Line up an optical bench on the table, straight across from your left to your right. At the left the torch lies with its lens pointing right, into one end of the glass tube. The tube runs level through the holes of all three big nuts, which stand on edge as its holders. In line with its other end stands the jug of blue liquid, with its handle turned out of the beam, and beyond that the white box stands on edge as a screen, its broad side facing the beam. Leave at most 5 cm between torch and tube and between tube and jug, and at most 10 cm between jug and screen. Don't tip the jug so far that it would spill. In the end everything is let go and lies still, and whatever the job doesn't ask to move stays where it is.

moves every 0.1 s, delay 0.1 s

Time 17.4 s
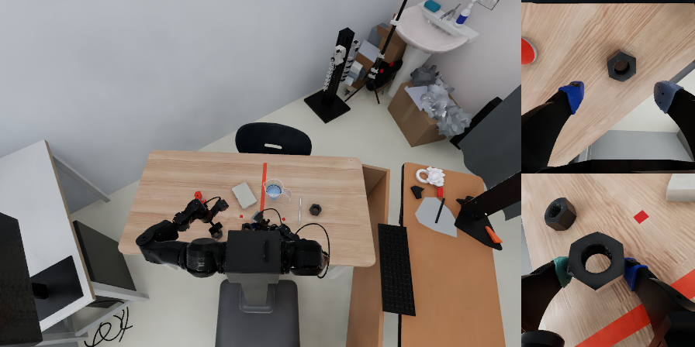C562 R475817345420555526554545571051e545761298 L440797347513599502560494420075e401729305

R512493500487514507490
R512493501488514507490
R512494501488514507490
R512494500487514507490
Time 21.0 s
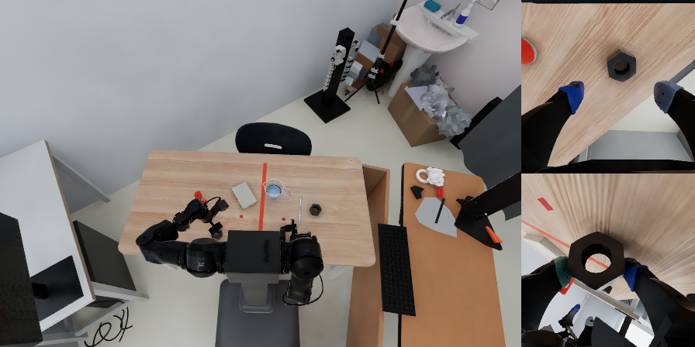C562 R516819339445573541498548412051e525761271 L440797347513599502560494420075e401729305

R498496504
R498496503
R498496503
R498496503
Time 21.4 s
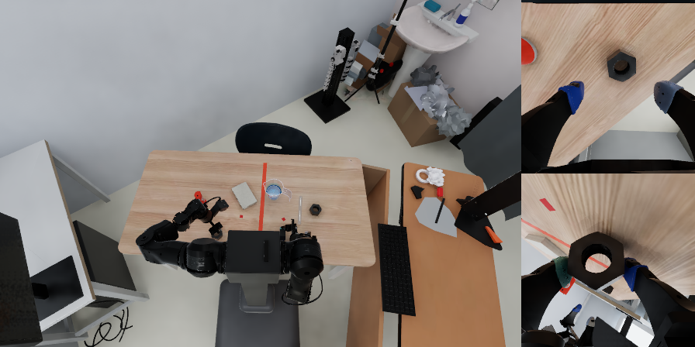C562 R516819339446573542497548413051e525761272 L440797347513599502560494420075e401729305

R498497502
R498498501
hold
hold
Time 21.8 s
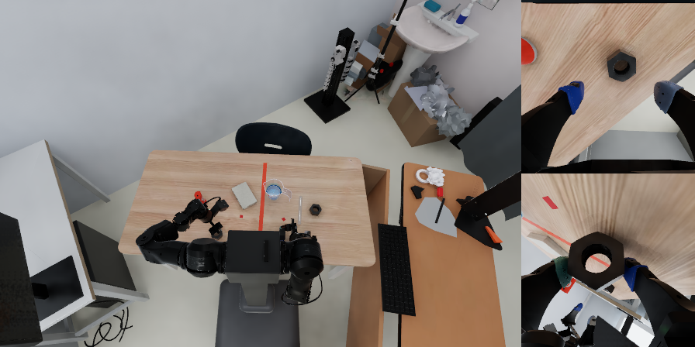C562 R516818340445572543497549413051e525761272 L440797347513599502560494420075e401729305

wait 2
R500502500500499502490 L501502500500503502500
R500504499 L502503499500506503500
R501506499500500502490 L503506497499510505500
R502506499 L504508494499514506500
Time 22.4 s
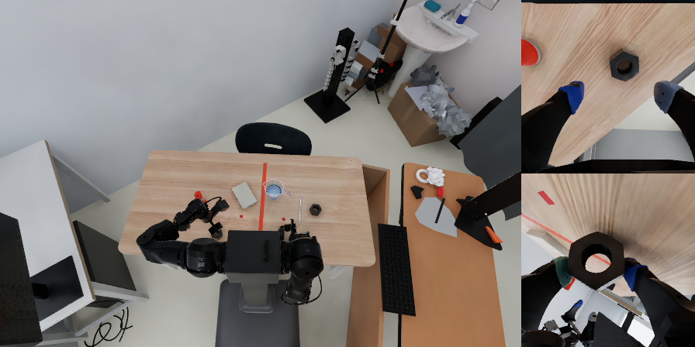C562 R515819339443570543495550413051e524761272 L440798347508600502554497416075e401730306

R502504500 L506510494499517507500
R502502501e495501504 L506510494499518508500
R502501502500500500514e495501504 L507510494499518508500
R501501501500501501513 L506509494499518508500
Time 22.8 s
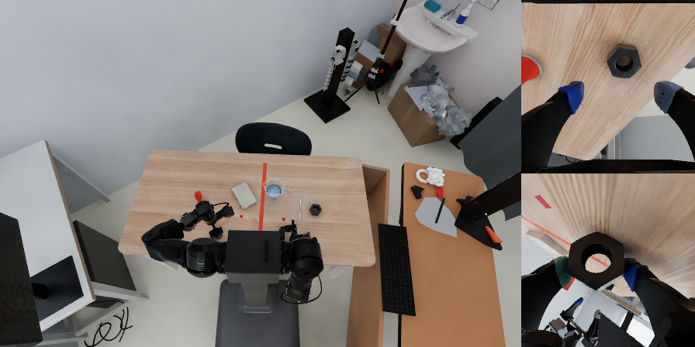C562 R515820339442569543496550414051e524761273 L441802345498600501536502407075e403733309

R500501500500500500511 L507510494499518508500
R502504498 L507510494499518508500
R503498495 L506510494498518508500
R503492492 L505510494499518508500
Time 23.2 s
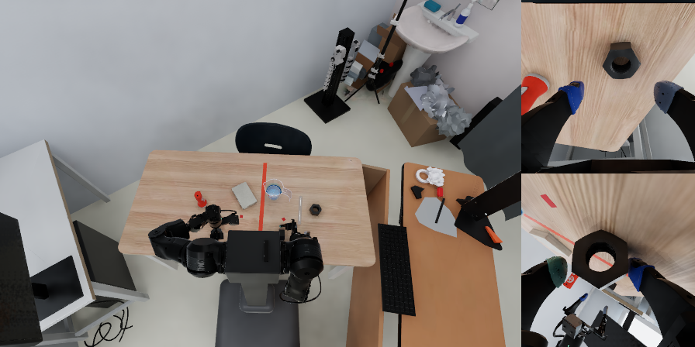C562 R515819340442568544495551414063e524761273 L442806343487599502511504401075e407737312

R504485491500498498500 L506510494499518509500
R506482489501497496500 L506510494499518509500
R509481492503494492500 L507510495499517508500
R511482494504492489500 L504509495499515508500e510513500
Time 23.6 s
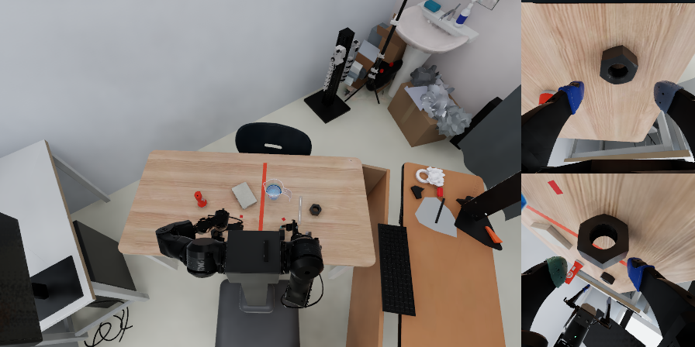C562 R517812337444571543500552415063e525760268 L444810341474596507482503402075e411742314

R512485501506490486513 L504507496499512506500e509512499
R511489505507489485513 L504507494498508504500
R512491509507489485507 L502504497499504502500
R512493512507489485500 L501503496
